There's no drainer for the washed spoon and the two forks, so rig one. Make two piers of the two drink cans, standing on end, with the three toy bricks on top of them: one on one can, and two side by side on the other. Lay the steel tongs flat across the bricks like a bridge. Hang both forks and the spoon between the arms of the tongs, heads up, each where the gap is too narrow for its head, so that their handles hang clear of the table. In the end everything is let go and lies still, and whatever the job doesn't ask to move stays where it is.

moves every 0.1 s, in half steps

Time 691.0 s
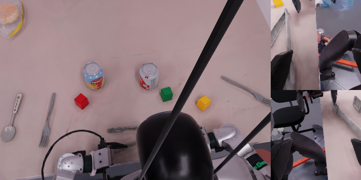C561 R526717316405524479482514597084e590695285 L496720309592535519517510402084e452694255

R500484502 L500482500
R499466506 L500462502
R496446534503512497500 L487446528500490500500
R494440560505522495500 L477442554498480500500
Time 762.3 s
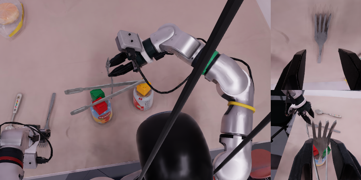C561 R482665353415546474471499596024e555644334 L427717330502590544400501503046e438655272

R514548503504490499490
R514538503504492499490
R516536504502494499490
R515536506
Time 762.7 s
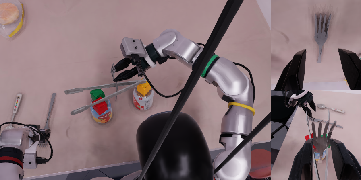C561 R485672354416547471467498594024e556649335 L427717330502590544400501503046e438655272

R513530505
R510524502502496500490
R510520502
R508518502
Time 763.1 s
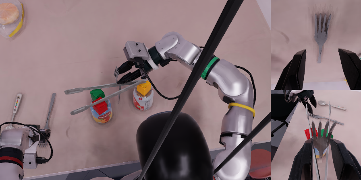C561 R486676355417546470466498594024e557651335 L427717330502590544400501503046e438655272

R507516504
R507516504500496500490
R507516504
R504512501
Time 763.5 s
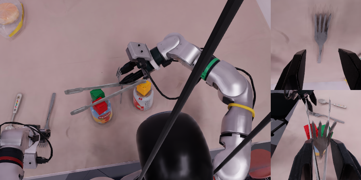C561 R488678356417546470465498594024e557653336 L427717330502590544400501503046e438655272

R501508496
R499504496
R499504496
R499504496
R499504496
R499504496
R499504496
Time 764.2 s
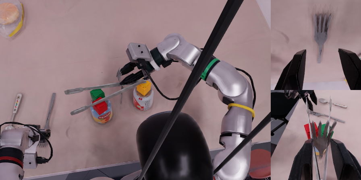C561 R488679355417546469464498593024e557653336 L427717330502590544400501503046e438655272

hold
hold
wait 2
R507502504 L499512504
R515506506 L499522506
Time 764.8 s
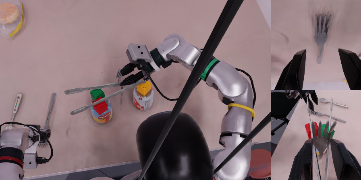C561 R488680355417546468463498593024e558653336 L427718330502590544400501503046e438655272

R520508509 L500532510
R522508511 L500536510500502500500
R514508510 L498532510
R510506509 L496528507
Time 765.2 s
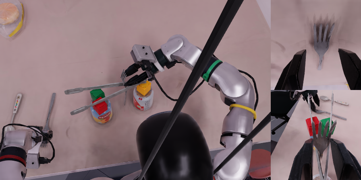C561 R491681356417546468463498593024e559654336 L427724332502590544400501503046e437659274

R506506508 L498520508
R505506505 L501518506
R505504505 L501512504
R503502505 L501510504
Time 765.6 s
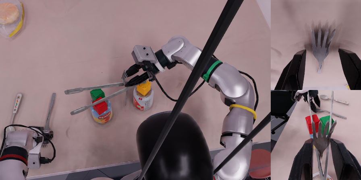C561 R491682356417546468463498593024e559655336 L426727333502590544400501503046e437661276

R503500505502502500520 L503508503
R503500505502502500520 L503506503
R503500505500502500515 L504504501500502500460
L504504501500502500460
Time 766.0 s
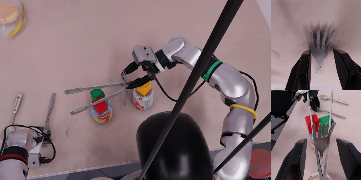C561 R492682356417546468463498593042e560655336 L426727333502590544400500503027e437661276

L506504501500502498469
L506504501499502498477
L506504499499502498477
L503504497498500500477
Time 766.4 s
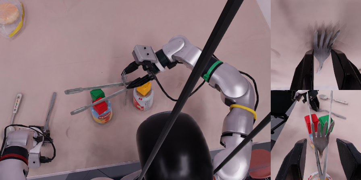C561 R492682357417546469464498593042e560655336 L426727333502589545400501504024e437662276

R509492504 L503504497
R517484506 L503504497
R530470511 L501504496
R538456513 L501504496
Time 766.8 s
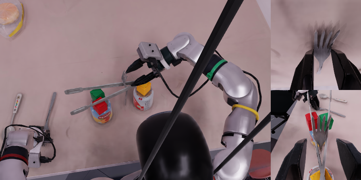C561 R495681358417547469464499593042e561654335 L426727333502589545400500504024e437662276

R552454514502510500540 L501504496
R557458509501516502540 L501504496
R549468499500514502527 L500504498
R533476491500512502508 L501504496
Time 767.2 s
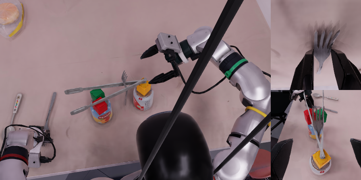C561 R507674361415547478474498597082e570650332 L426727333502589545400500504024e437661276

R529480492500512502500 L501504496e501490504
R524482493500510502500 L503504497e501490506
R516486493500508502500 L501506494
R512488495501506502500 L499504496
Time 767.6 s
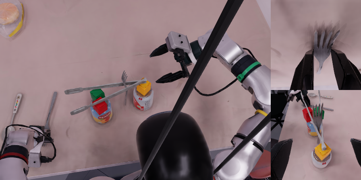C561 R512672361413547484481498598083e576648328 L427727334502589545400501504024e437660277

R512488495502506500500 L501502496
R510488494502504500500
R509488496500504502500
R509492496500504502500
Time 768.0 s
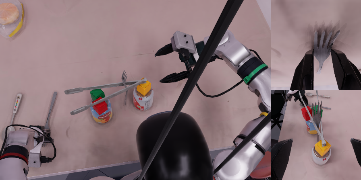C561 R515671361413548489486498599083e579647326 L427727334502589546400501504024e437660277

R505492497
R501492496
R495494497
R495494497
R495494497
R495494497
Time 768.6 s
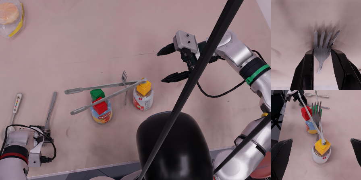C561 R516670361413547490487498599083e580647325 L427727334502589546400501504024e437660277

R497496497
R497498497
hold
hold
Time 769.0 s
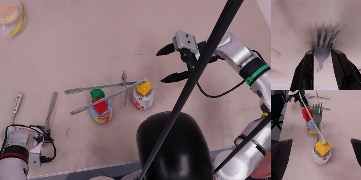C561 R516670361412547489487498599083e580647325 L427727334502589546400501504024e437660277

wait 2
L499486498
L499472498
L501452502501494496490
L504436509506488493490
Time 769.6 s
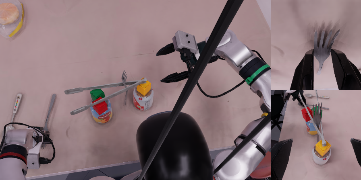C561 R516670361412547489487498599083e579647325 L427724331502591542400502502024e437658276

L510428519511476486490
L516430520513468480490
L519430523512464476490
L523428524512462474490
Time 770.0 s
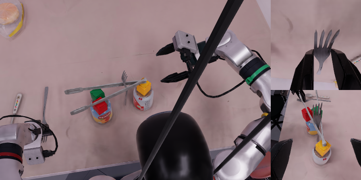C561 R516670361412547489487498599083e579647325 L429714333504589545402513484024e438654274

L523424524513462472490
L524422522513462470490
L526420522514464468490
L527420523512466466490
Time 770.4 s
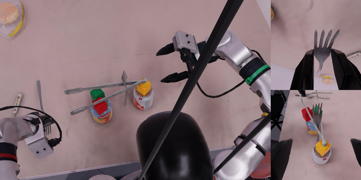C561 R516670361412547489487498599083e579647325 L433705334507587548410527465024e438652272

L529418523512466466490
L530416521511466463490
L534414522511468462490
L534414522512468460490
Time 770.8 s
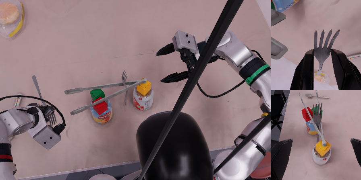C561 R516670361412547489487498599083e579647325 L438694336514584552425543450024e439650272

L536412521510470459490
L536412521508470459490
L541414520504474456490
L539414519504474456490
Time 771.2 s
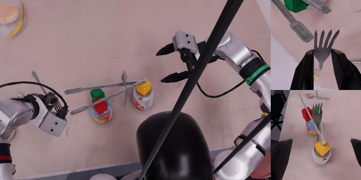C561 R516670361412547489487498599083e579647325 L445680339525579556448560439024e439649271

L541414518503474453490
L543416516501476453490
L545418517497478452490
L545422517495480452490
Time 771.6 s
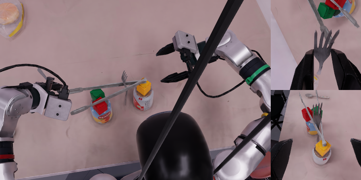C561 R516670361412547489487498599083e579647325 L452668341536572559473568432024e439648272

L546426515493482453490
L542428512491482453490
L543432510488484454490
L543436510486486454490
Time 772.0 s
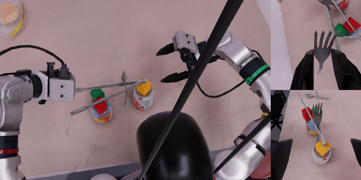C561 R516670361412547489487498599083e579647325 L460658344549565558498567426024e439648276

L543442510484486455490
L541446510482486455490
L539450509480486456490
L537454507477486458490
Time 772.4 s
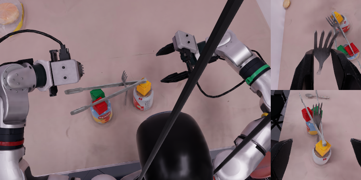C561 R516670361412547489487498599083e579647325 L467651346560558555519556419024e440647281

L537460507475488459490
L535464506475488459490
L533470508472488461490
L531472507473488465490
